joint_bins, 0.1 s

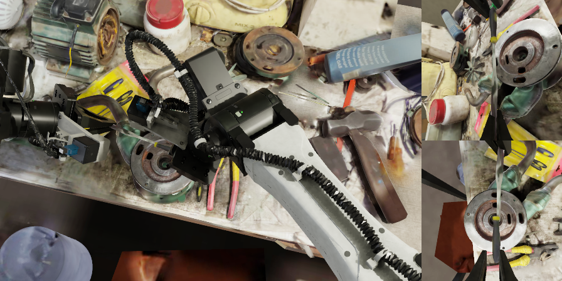R joints 45 115 100 -54 -17 -34, 298 58 151, 4 46 -89, 99 -13 -2, 14. L joints 1 84 47 -21 47 101, 326 190 133, 36 -73 -58, -77 12 -63, 2. Camera 72 -44 806, 37 9 -93, 23 -97 0

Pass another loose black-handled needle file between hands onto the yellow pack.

123 127 126 127 131 135 37 137 123 128 118 127 125 0
